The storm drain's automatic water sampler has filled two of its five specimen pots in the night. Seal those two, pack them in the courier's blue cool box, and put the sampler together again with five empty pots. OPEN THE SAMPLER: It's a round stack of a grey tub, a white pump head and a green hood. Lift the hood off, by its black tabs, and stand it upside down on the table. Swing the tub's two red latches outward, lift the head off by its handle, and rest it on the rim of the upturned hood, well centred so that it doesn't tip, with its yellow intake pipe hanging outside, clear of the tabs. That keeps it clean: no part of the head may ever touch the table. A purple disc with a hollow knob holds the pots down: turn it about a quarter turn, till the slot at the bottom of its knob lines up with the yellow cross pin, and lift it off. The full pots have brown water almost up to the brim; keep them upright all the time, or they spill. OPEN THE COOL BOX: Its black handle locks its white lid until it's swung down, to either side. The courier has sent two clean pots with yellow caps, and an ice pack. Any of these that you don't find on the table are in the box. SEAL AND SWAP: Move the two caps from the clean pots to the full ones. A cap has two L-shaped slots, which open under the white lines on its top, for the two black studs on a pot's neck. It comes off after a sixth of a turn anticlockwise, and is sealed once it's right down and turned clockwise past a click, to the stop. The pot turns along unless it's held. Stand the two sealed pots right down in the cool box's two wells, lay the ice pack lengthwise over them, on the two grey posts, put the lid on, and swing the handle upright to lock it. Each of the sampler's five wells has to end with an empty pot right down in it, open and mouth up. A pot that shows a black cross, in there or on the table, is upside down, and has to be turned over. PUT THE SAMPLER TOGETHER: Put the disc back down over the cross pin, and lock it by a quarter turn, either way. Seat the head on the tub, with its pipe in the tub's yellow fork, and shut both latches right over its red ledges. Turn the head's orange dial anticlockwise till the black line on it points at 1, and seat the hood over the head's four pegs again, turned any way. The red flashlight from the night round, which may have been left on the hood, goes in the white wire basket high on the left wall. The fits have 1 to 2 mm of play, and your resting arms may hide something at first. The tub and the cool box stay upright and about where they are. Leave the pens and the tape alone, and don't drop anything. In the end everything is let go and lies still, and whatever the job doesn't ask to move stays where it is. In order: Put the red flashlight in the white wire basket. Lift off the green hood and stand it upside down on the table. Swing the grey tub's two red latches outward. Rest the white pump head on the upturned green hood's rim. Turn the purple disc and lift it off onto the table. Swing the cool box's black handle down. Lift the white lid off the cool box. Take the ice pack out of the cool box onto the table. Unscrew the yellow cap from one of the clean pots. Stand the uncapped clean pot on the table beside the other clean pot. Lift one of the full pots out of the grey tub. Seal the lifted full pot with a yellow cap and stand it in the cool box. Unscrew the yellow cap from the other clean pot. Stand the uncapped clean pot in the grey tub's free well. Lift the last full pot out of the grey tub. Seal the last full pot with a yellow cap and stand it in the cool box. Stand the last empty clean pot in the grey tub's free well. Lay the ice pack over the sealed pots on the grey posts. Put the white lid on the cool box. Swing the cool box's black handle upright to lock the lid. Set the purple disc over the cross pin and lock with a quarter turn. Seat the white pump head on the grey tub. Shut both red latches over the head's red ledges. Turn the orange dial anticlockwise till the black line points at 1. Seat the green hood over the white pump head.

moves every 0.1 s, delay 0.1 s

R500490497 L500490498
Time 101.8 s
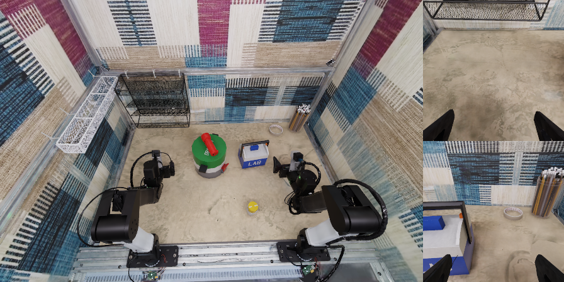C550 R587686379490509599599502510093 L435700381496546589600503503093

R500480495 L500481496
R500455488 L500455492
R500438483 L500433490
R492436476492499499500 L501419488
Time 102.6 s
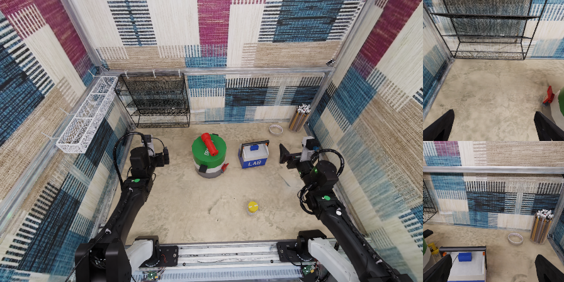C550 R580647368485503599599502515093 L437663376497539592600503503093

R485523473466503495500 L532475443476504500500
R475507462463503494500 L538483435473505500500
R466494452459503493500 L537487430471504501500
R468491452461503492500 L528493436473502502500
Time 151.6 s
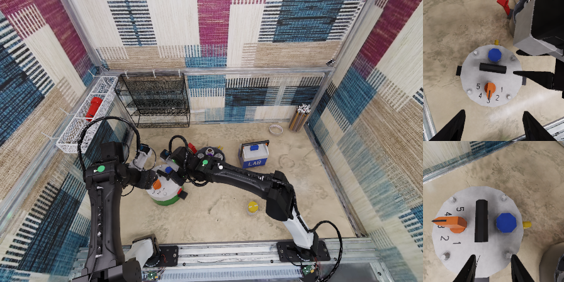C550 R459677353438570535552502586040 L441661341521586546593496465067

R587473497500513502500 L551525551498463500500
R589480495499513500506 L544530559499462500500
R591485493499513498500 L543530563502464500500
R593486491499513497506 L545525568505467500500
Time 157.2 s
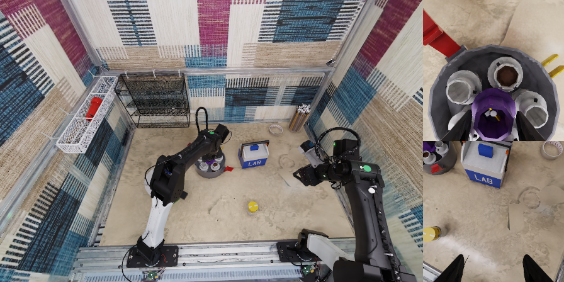C550 R588661343473581552590501545066 L496700388490593534596500528049

L500501499499500500480
L500501499499500500483
L500500499499500500484
L500500500499500500484
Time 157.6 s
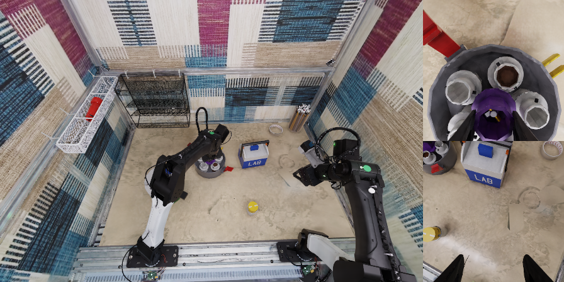C550 R588661343473581552590501545066 L496701388490593534596500528042

L500500500500500500484
hold
L500501500500505500490
L500502500500510500490
L500502500500516500490
L501503498500521500490
L502503498499528499490
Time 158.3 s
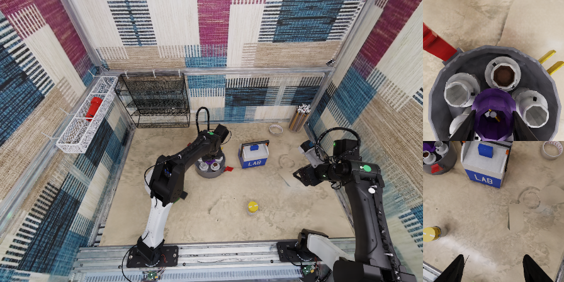C550 R588661343473581552590501545066 L496701388492593536598501519042

L503503498499533500490
L503503498499541500490
L503502498500546500490
L503502498500552500490
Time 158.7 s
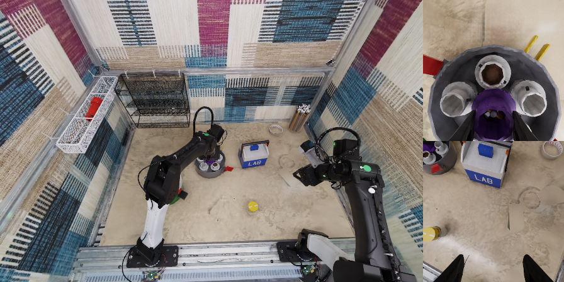C550 R588661343473581552590501545066 L496701388503593535599501489042

L504503497500555500490
L504502497501556501490
L504503496501555500490
L503503496501551500490
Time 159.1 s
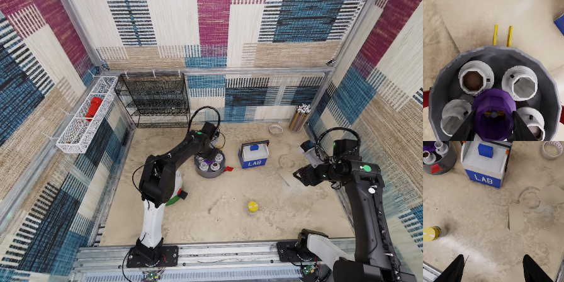C550 R588661343473581552590501545066 L497701388520594529582500442042

L503502496501547500490
L503502496501540500490
L502503496500535500490
L502503496500529500490
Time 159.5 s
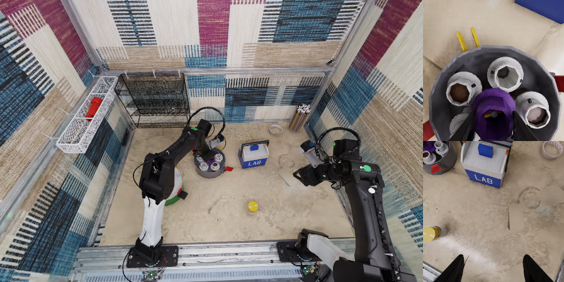C550 R588661343473581552590501545066 L497701388529594518550501414042

L502503496500525499490
L502503497500517499490
L502503497500510499490
L501503497499505499490
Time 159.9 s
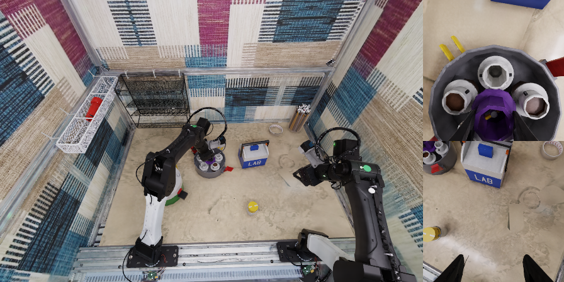C550 R588661343473581552590501545066 L497701388532594512530502405042

L501503498499503499490
L501495498500502498490
L502488499502502497490
L502484500503501497490
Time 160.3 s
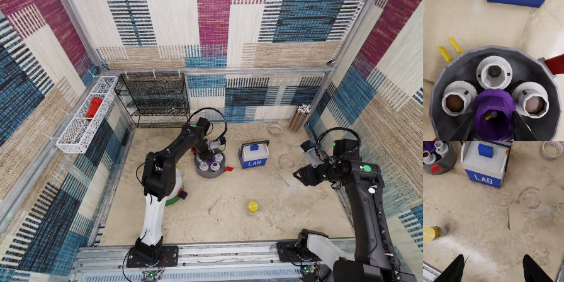C550 R588661343473581552590501545066 L497701388532594512528502404042

L502481500503501497490
L502480500504501497490
L502479500504500496490
L502479501504500496490
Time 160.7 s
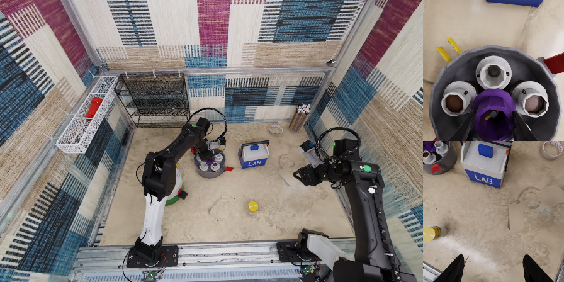C550 R588661343473581552590501545066 L497700388533594511527502404042

L502479500504500496490
L501479500504500496490
L501479500503500497490
L501479500503500496490
L502480500503500497490
L502482501503500497490
L502488501502500498490
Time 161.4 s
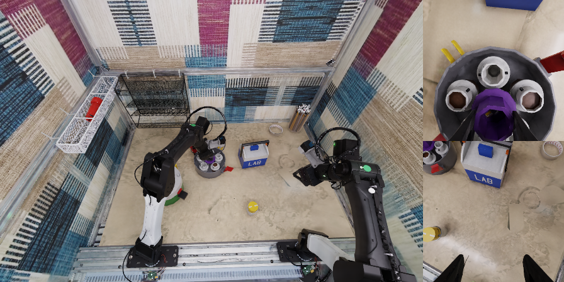C550 R588661343473581552590501545066 L497697388534593512526503404042

L501496502
L501501503
L500501503
L500502503
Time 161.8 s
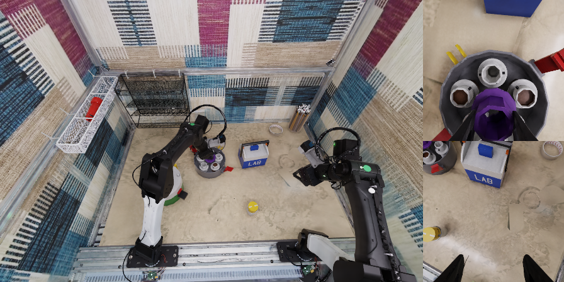C550 R588661343473581552590501545066 L497695387536592513526504404042

L500503502
L500503501
L500503502
L500503502
L500503501
L500504501
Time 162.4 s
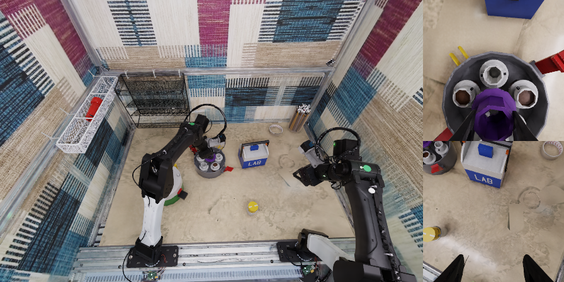C550 R588661343473581552590501545066 L498694388536592514526505404042

L499504500
L500504500
L499504500
L499504500
L499504500
L499504500
L499504499
L499493498502500500490
L498482497504500499490
L491468478504500498490
L483453459505501498490
L477446440505502498490
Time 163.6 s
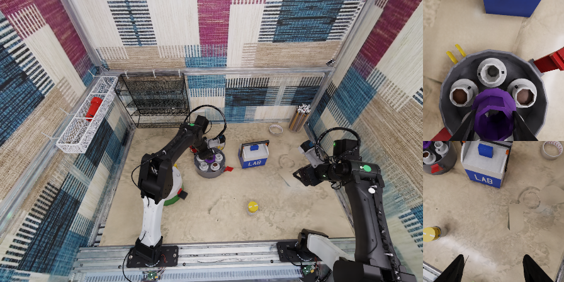C550 R588661343473581552590501545066 L496694385536592513526504404042

L475446433506504498490
L476477427504506499490
L478509423501507500490
L489542443500507500490
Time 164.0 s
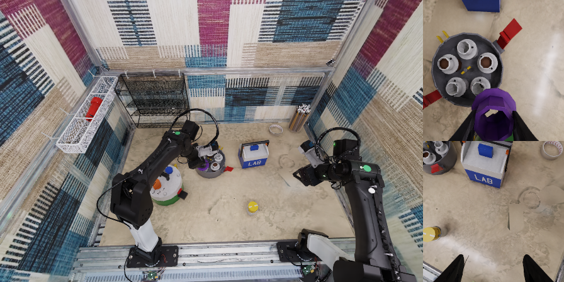C550 R588661343473581552590501545066 L487682363537591517524508403042

L502557467502507499490
L512558493504506498490
L516554504505505497490
L514539509503504498490
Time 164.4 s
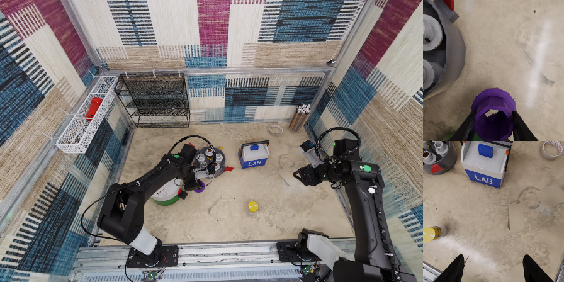C550 R588661343473581552590501545066 L484702349535593509519502402042

L510528506501503499490
L507515503500502499490
L505510499499502500490
L503508495
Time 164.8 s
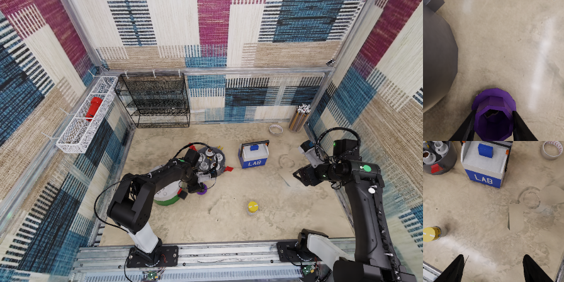C550 R588661343473581552590501545066 L486712351535593508518502402042

L502507494
L502504494
L502503494
L502502493
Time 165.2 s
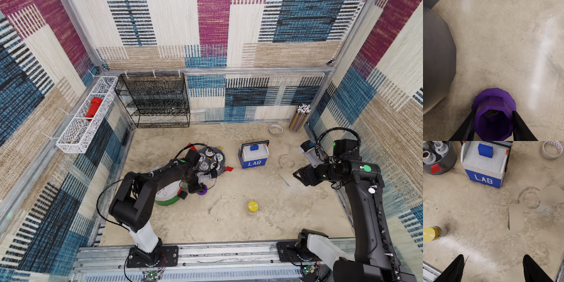C550 R588661343473581552590501545066 L486713351535593508518502402042

L502502493
L501502493
L501502493
L501501494
